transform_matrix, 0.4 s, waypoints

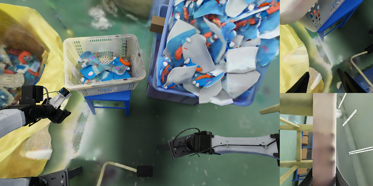R -68 -805 829, 56 -80 21, 1 25 97, 30. L 309 230 573, 25 -32 -92, -77 -64 1, 67. Camera 52 -1 1304, 33 -20 -92, -25 -96 12
right matrix: 0.831 0.006 0.556 -0.068 0.537 0.253 -0.805 -0.805 -0.145 0.967 0.207 0.829; gripper: 0.030
left matrix: 0.587 -0.771 0.248 0.309 -0.703 -0.637 -0.316 0.230 0.402 0.011 -0.916 0.573; gripper: 0.067

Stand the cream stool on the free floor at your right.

right matrix: 0.885 0.042 0.463 -0.123 0.460 0.068 -0.885 -0.829 -0.069 0.997 0.041 0.674; gripper: 0.000
left matrix: 0.090 -0.880 0.467 0.325 -0.924 -0.249 -0.290 0.126 0.371 -0.405 -0.836 0.500
